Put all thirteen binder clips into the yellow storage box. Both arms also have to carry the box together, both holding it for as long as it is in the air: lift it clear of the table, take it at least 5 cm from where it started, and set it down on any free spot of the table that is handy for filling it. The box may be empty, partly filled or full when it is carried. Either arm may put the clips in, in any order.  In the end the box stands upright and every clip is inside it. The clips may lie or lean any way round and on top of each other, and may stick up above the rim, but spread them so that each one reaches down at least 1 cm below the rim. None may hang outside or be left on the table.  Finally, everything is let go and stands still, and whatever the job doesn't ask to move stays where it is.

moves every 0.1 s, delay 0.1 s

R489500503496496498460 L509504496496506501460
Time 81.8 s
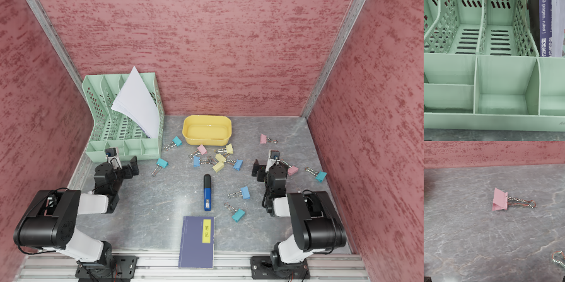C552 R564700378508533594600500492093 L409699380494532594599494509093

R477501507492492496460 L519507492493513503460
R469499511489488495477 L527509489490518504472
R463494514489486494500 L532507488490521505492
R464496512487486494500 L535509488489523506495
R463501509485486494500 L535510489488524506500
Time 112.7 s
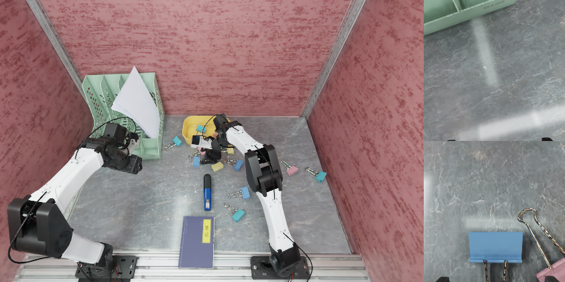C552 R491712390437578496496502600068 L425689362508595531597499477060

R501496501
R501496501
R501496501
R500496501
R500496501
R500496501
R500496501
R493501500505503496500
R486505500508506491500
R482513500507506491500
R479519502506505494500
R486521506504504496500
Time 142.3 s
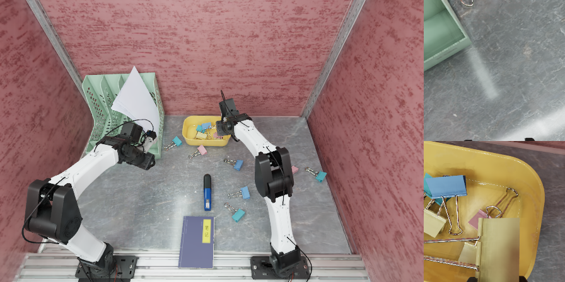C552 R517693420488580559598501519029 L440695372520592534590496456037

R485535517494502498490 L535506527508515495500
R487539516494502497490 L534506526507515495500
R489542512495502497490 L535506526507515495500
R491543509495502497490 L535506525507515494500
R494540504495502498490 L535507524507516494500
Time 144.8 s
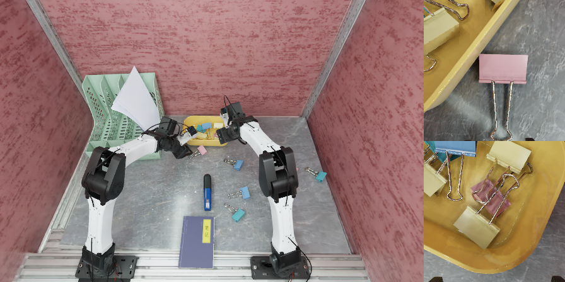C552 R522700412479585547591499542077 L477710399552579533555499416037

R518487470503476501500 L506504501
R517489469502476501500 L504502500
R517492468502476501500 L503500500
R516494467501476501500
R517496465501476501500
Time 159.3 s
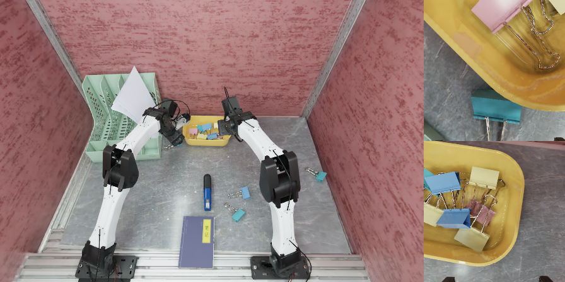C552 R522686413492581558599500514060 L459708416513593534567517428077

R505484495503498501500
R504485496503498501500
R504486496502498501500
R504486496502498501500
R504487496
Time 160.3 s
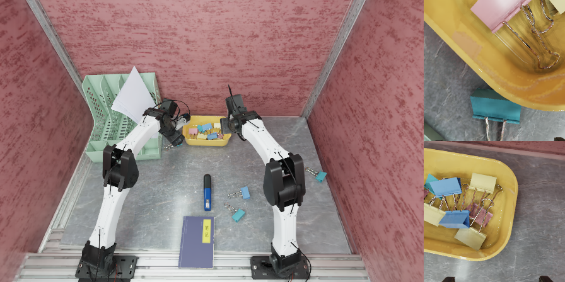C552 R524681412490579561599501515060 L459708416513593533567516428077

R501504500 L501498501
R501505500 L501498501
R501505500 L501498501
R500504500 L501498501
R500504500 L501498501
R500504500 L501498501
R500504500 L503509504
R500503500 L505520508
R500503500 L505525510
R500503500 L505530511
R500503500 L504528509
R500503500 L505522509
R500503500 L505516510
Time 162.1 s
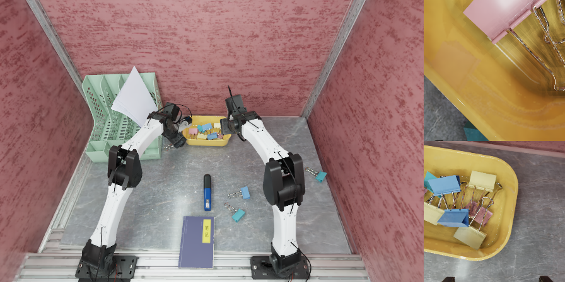C552 R524682412490579560599501515060 L460716420513593534567516428077

L502510503
L502510503
L501509502501500500489
L501507501501500500489
L500504500501500500461
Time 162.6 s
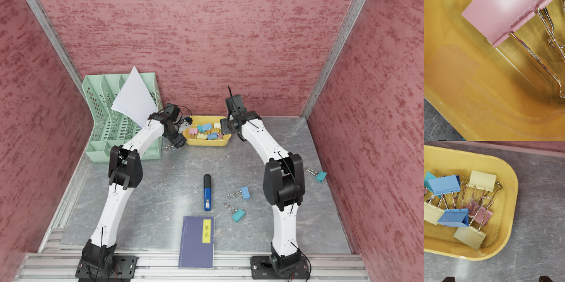C552 R524682411490580560599501515060 L460719421513593534567517428070

L499502499500500500466
L499499500500499500482
L499499499500500500484
L498488494500500500484
L496477490500500500484
L495466486
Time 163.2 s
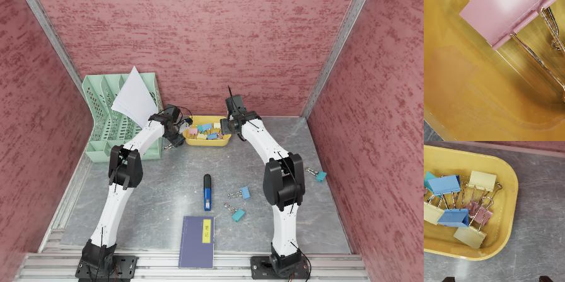C552 R524682411490580560599501515060 L461720421514593535567517428050

L494456483
L494445482
L494439481
L494451485
L495467488
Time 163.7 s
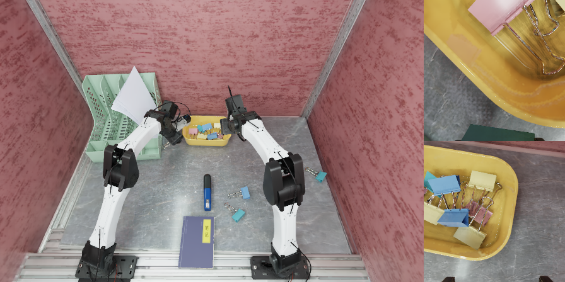C552 R524682411490580560599501515060 L459711417513593534567517428050

L496481490
L498487490
L498486492
L498486493
L498485494
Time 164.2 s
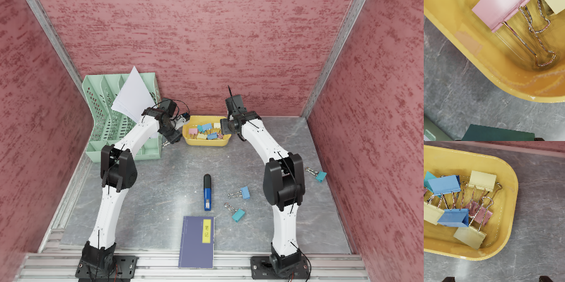C552 R524682411490580560599501515060 L459706415513593534567517428050

L499486496
L500490498
L500497500
L500503500
L500504500
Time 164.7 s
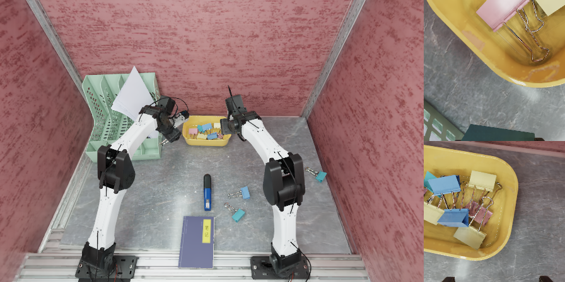C552 R524682411490580560599501515060 L458701414514593535567517428050

L500504500
L501504500
L500504501
L500504501
L500504501
L501504500
L501504501
R502507506501503502488 L501488500504499497490
R505514511501505505488 L502473500508498493490
R506517514501507506493 L503464500510498492490
R506519517501508507500 L511444509516498489490
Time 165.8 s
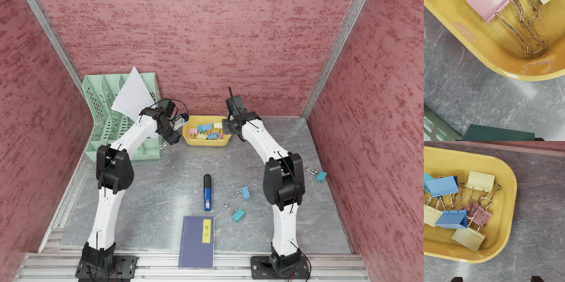C552 R525684413491580560599502513049 L458703411514593533568515428050

R504517518503508507500 L518433518520497486490
R503515518504508508500 L521436519520497486490
R503517520504509509500 L524450521517497487490
R504520524504510509500 L528460522514497488490
R503519523504510509500 L533469525513498488490
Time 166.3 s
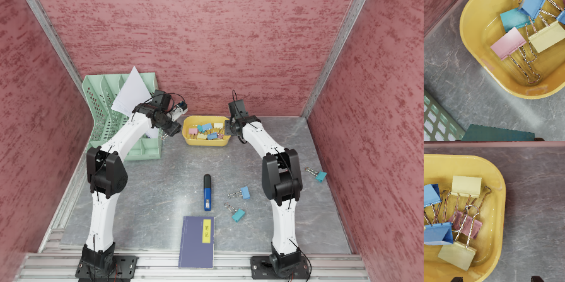C552 R527693418491579561600509504049 L462687416524584549572518433050

R501517521504509508500 L535477529513498488490
R498509518504506507500 L533497530510498490490
R496504517504504505500 L530512529507497491490
R497501515504502503500 L528516529506497492490
R497497515504501503500 L527513528507497491490
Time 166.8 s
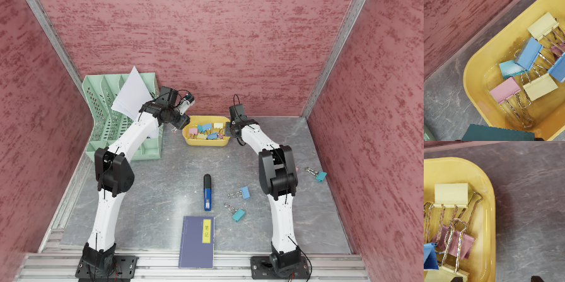C552 R528702423491579561599514496049 L473683424531576558575518436050

R497492513505501503500 L526510529509497491490
R498489511505501502500 L525511528509497491490
R498489509505501502500 L524514527509497491490
R498489509504501502500 L522516526508497491490
R498490508504501502500 L520518525507498491490
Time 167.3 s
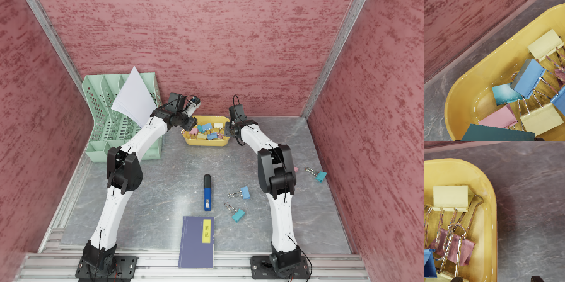C552 R528703424490578561599515496049 L480692431535571561578515439050

R498490508504501502500 L518521524507498492490
R498492507503501502500 L517521522506498492490
R499494505 L515524519505498493490
R499497503 L514518517505498494490
L513510515506499494490
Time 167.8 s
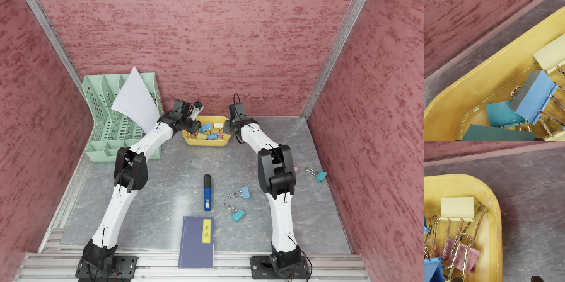C552 R527701426490576564598517496049 L484704436537568563580511441050

R501502499 L511500513507499495490
L510493511507500496490
L508494509506500497490
L507496507504500497490
L507497507504500497514
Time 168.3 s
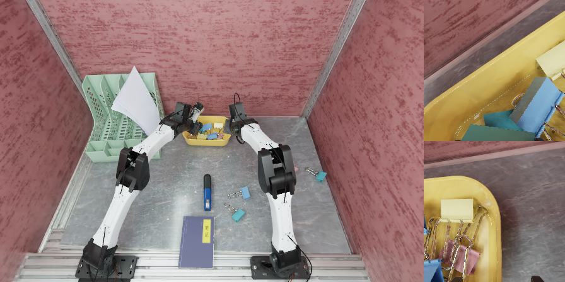C552 R527701426490576564598517495049 L485706438538566565580511442050

L507497507504500497511
L507482507506500497508
L505469505506500497500
L503470503505500497500
L492466494503497497500
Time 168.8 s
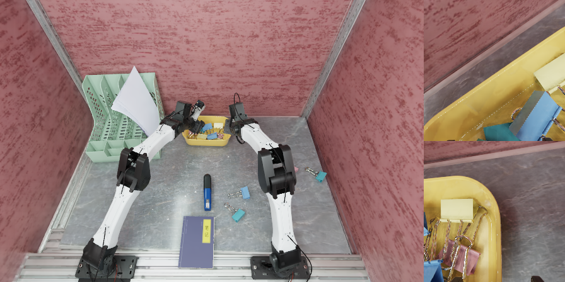C552 R527701426490576564598517495049 L487702440540562568581512442061

L482464485500494497500
L482463485500494497500
L479454489501489494500
L477456490501483491500
L470471485497478491500
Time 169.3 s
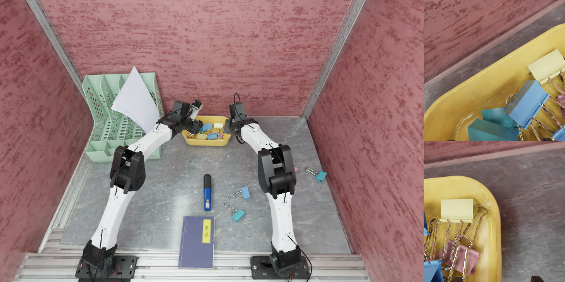C552 R527701426490576564598517495049 L485699434539563567584506446061

L467480484495476490500
L466484486495475490488
L465486486495474490488
L467488488495475490493
L469488491496476491500
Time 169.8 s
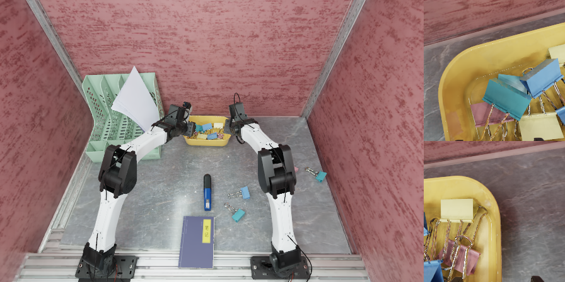C552 R527701426490576564598517495049 L476700427527568568595493469049

L473487495498480493500
L476489497499483494500
L478490499500485495500
L480489500500487496500
L482487503501490498500
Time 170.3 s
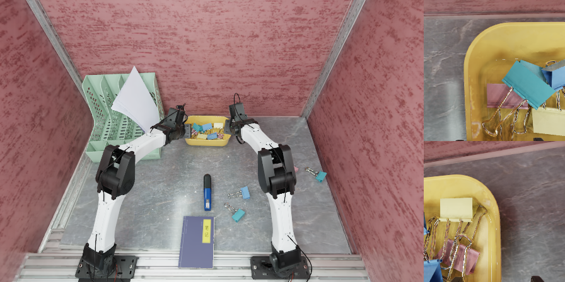C552 R527701426490576564598517495049 L472703425520571568598484488049

L484488506502493499500
L486489507502494500500
L486490508502495501500
L488492509502496501500
L487495507501496502500
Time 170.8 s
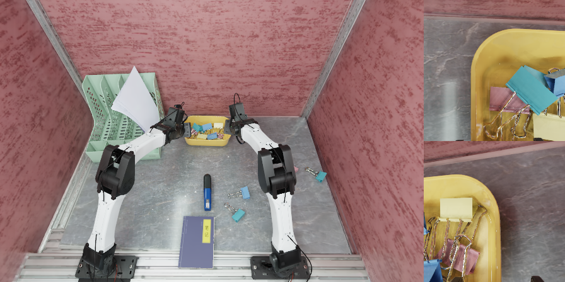C552 R527701426490576564598517495049 L471702426519569569598481492049

L486500505500496502500
L486503503499496503500
L486504503499496503500
L486504503499496503500
L486504503499496503500
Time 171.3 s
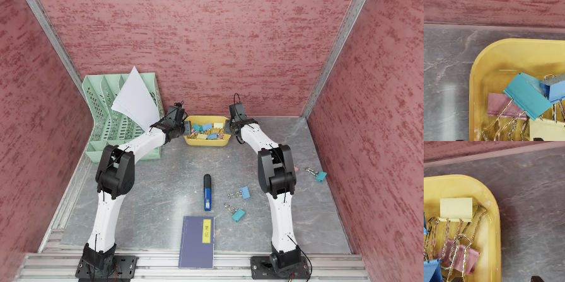C552 R527701426490576564598517495049 L471700427519568570598481492049

L488503502499497502500
L491503500
L496502499
L499503498
L501502497
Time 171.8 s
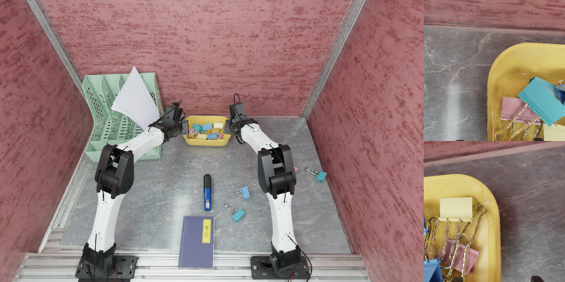C552 R527701426490576564598517495049 L468701428516569571598482495049

L501501498
L501501498
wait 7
R500508505 L501507503500499500500
R500514509501500499500 L501512506500497500500
R500519512 L501515508500496500500
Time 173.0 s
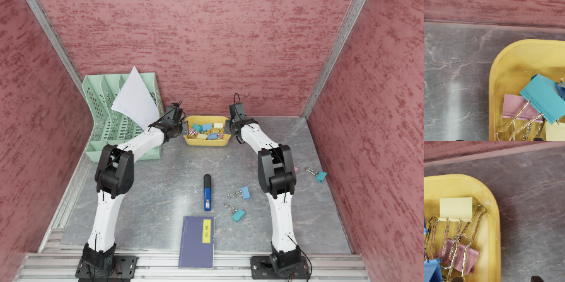C552 R527701426490576564598517495049 L467702427515570570598483496049

R499521515 L502515512501497500500
R499517516 L503508515502497499500
R499508517 L504500517504498499500
R499501518504500500500 L504496516504499499500
R499500517504500500500 L503498514504499499500
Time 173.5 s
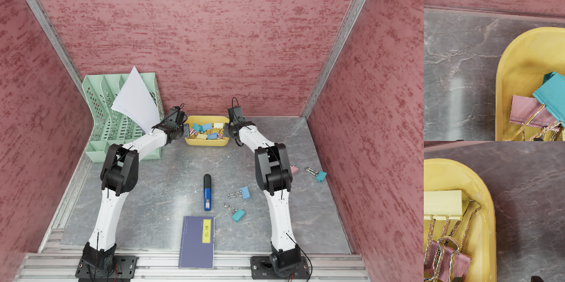C552 R527709428490578562599516495049 L467709430513571569599484498049

R499503516504500500500 L503501513503499499500
R499506515 L502503513
R500505513 L502500512
R500502512 L501497509503499499500
R500499510 L500494508503499499500
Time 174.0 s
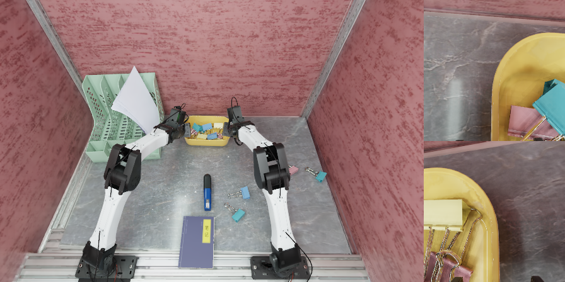C552 R526711430490577563598517495049 L468710432513571569599483498049

R500497510503500500500 L500494507503499499500
R501499508 L500494507503499499500
R501500504 L500494507503499499500
R501501501500500500460 L500494507503499499460
R500501500500500500460 L500495506502499499460
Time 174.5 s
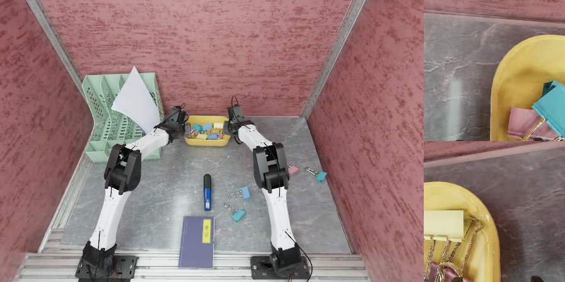C552 R526710433490576564598517495039 L469710432513570570599483498039

R500501500500500500472 L499499504501499500472
R500501500500500500492 L499501502500500500492
hold
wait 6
R499495499 L500494500
R499489499 L500489500
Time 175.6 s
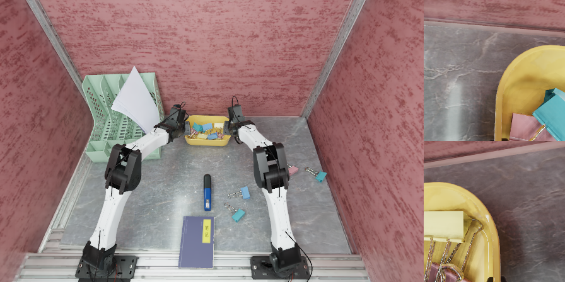C552 R527710433490576565598517495003 L468709434512569571599483500003

R500477500 L500477500
R500465500 L500465499
R499457501 L500458500
R499455500 L500455499
R501463491 L501463489
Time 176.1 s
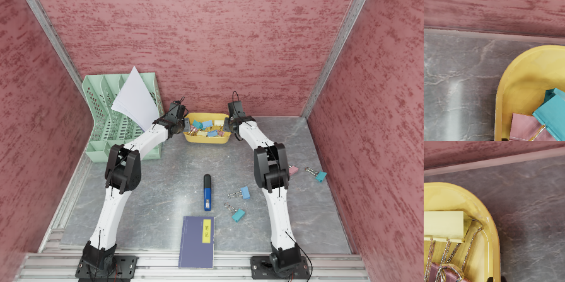C552 R527704434491577564598517494003 L468703435513570570599483499003

R502471482 L502471480
R503476468 L503476466
R504469460504499500499 L503470457504499500498
R505460466508499500499 L502459463508499499498
R504455470511499501499 L502453466511499499498
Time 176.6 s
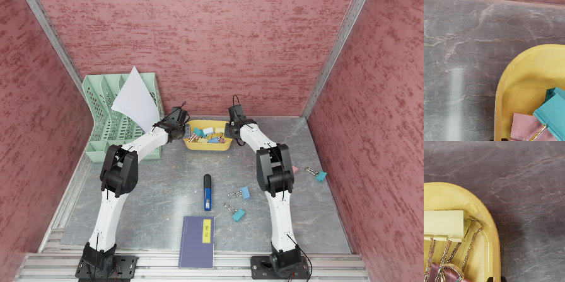C552 R528707422491582557599516493003 L469706423512576563599484500003

R503456471512499501499 L502454468512499499498
R503463468510499501499 L502461465510499499498
R503470466509499501499 L502468462509498499498
R503474465509499501499 L501473462509498499498
R503477468508499501499 L500476464509498499498
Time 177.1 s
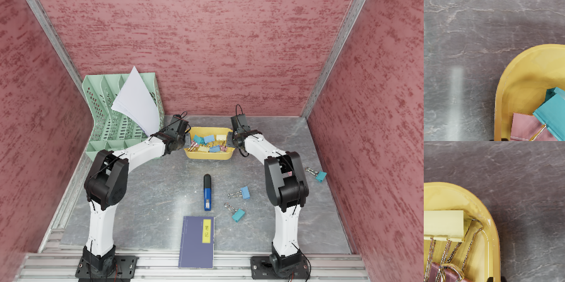C552 R530703406490580559599516494003 L471703407512575565599484501003

R503483474508499501499 L500482471509499499498
R502489481509499501499 L499487478509499499498
R501498489508500501499 L498496487509499500498
R500504496508500501499 L498501495508499500498
R500502503508500501499 L497499501508499499498
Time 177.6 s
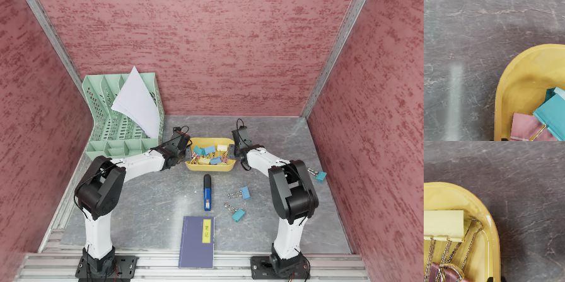C552 R530708395490580560599516495003 L472708395512574566599484501003

R500504504507500501499 L497502502507499499498
R501506503505500500499 L498505501505499499498
R501510502503500500499 L498508500504500500498
R501508500 L498508499
R502507498 L498507497
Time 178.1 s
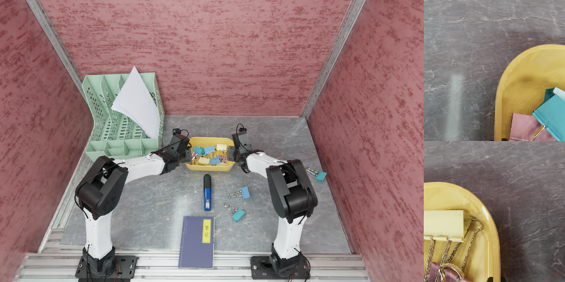C552 R530710397489575565598517497003 L471709397511569571599483501003

R502507496 L498508495
R503508495 L498508495
R503508495498500499539 L499508494499500500538
R503508494498500499539 L499508494499500500538
R502502495499500500525 L498503495500500500525
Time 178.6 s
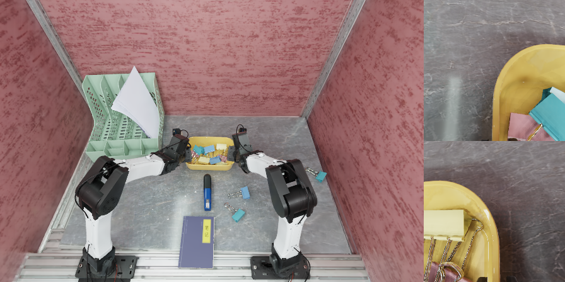C552 R530711397489575565598517497028 L472709397512568572598482500027

R500489500 L499493497
R498474507506500502500 L502477503504499498500
R496462512509500503500 L505464508507499496500
R495442507509500503500 L506446504507499496500
R494423502509500503500 L506428500507499496500
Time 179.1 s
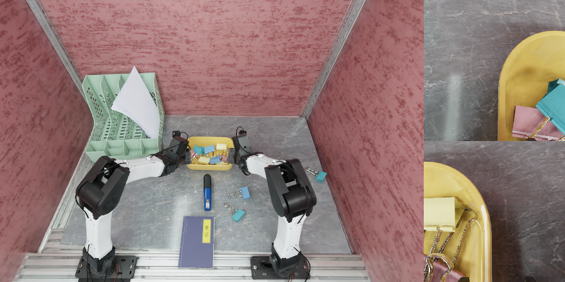C552 R531713396489576564599516497040 L471711396512569571598483500040

R495428502508501503500 L505432499506499496500
R508448499503497500500 L509442490504505499500
R521477493495494496500 L515461480501512503500
R531493489489491493500 L522477471498517507500
R537491490489489493500 L528480468498520507500
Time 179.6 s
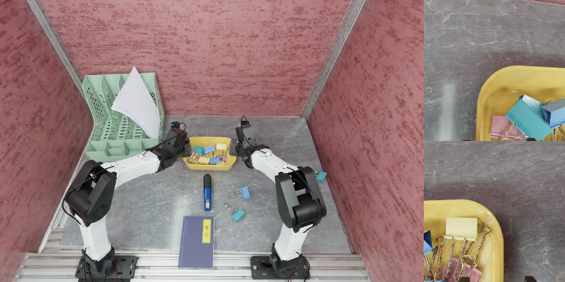C552 R533698396488574566599516500040 L474696395518565574598480494040

R534486491491487494500 L529481468499521507500
R530487489491485494500 L529482469500522507500
R528489488490484494514 L528483470500522507538
R528490488489484493514 L529484470500522507538
R529493488488484493508 L529485470500522506520
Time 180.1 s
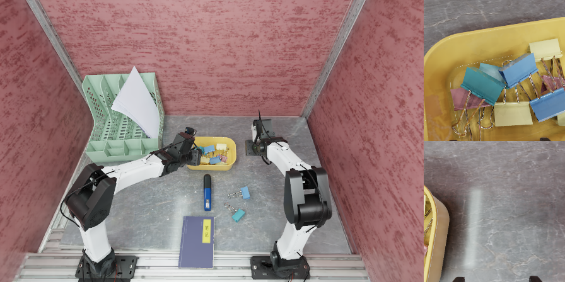C552 R549698394489583554599507510050 L486697385530570565594487470067

R529498486487485493500 L530483471500522506500
R530501484486485494500 L531483473501522505500
R530500483486485494500 L532484474501522505500
R530498484487485494500 L531489473500522506500
R530498484487485494500 L531494473499522507500
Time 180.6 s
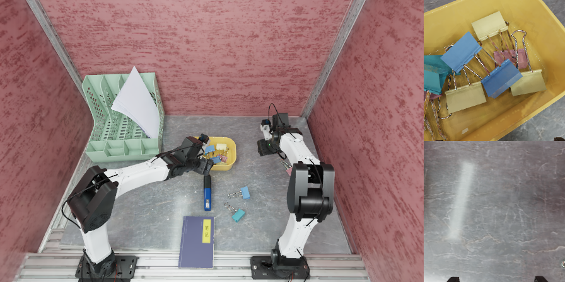C552 R564699392490591540597500524054 L497697375542573554584492446077

R530498483486485494500 L530499473499522508500
R530498483486485494500 L529504472498523508500
R531498482486485494500 L528505471498523509500
R532498481486485494500 L529503471498523508500
R533498481485486493500 L530502471498523508500
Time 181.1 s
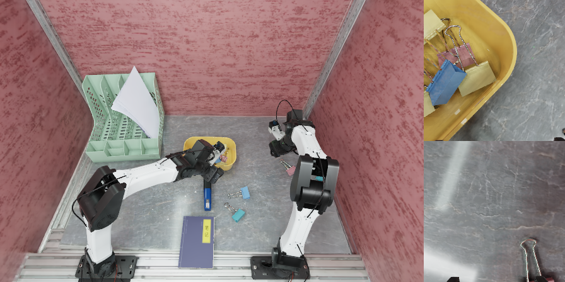C552 R576700390493596528593496537054 L508698368548577542569496428077

R533498480485486493500 L529502470498522508500
R533498480485486493500 L528504470497522508500
R533498478484486493500 L527506470497522509500
R536499478484486493500 L526508471497522509500
R536499478484486493500 L523508473497521508500
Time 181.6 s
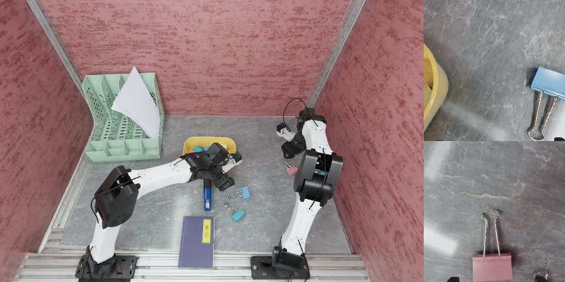C552 R592702388500599513585493553054 L522702359552582526546499411077

R532499478484487493500 L518507475497519507500
R520496480487491495500 L510503480498514506500
R515495481489492497500 L507501483498512505500
R513494482490493497500 L507499484498511505500
R515494485490494498500 L509499485499510504500
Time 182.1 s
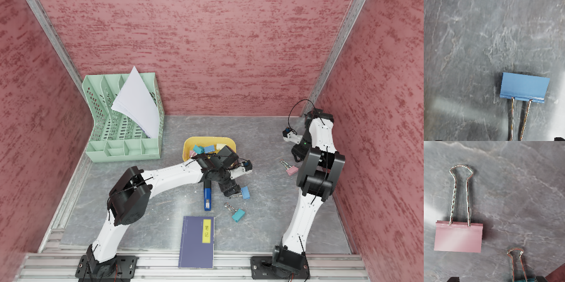C552 R603704385507600502577493563054 L528706354551585516530500405077

R514495485491495498500 L508500484498509504500
R511495485491496499500 L506500484498508504500
R508494484492496499500 L506499486498507504500
R507493487492496499500 L505498487498507503500
R507494487493497499500 L505497487498507503500
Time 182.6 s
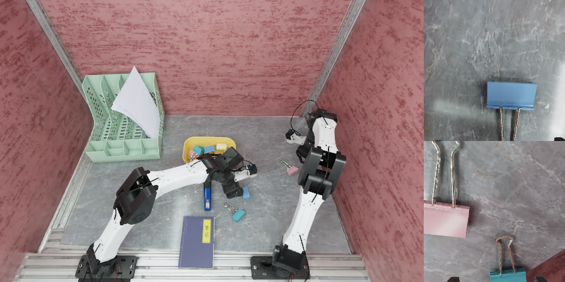C552 R608704384511599496573494569054 L532708351549586511522500402077

R507494487493497499500 L504498487498507503500
R504494486493498500500 L503497488499505503500
R502493487494499501500 L501496489499504502500
R500493489495500501500 L500495490499503502500
R499493489496500501500 L500495491499503502500
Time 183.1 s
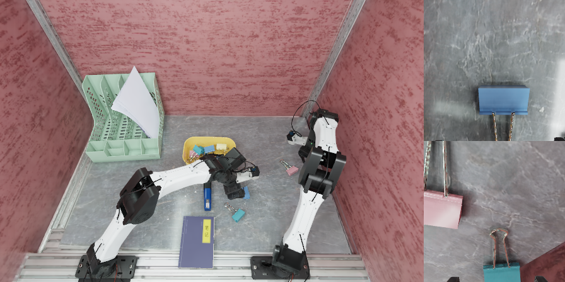C552 R611705383513599494570495571054 L533708350549587509518500402077

R499494489496501501500 L500495492499503502500
R498494489496501501500 L500495492499502502500
R499494490496501501500 L500495493
R499494493497501501500 L499498495
R499496495 L499499497
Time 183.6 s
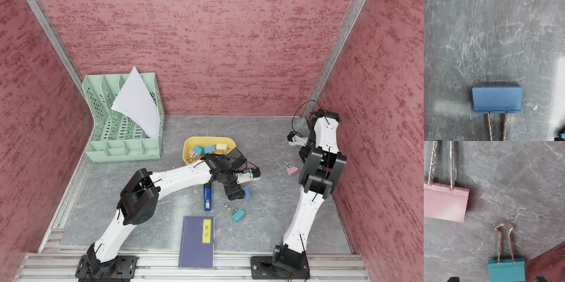C552 R611704382513599492570497571054 L533708349548587508516500401077

R499499497 L499498500
R499501498 L500497501
L501497501
L501497501
L501497501
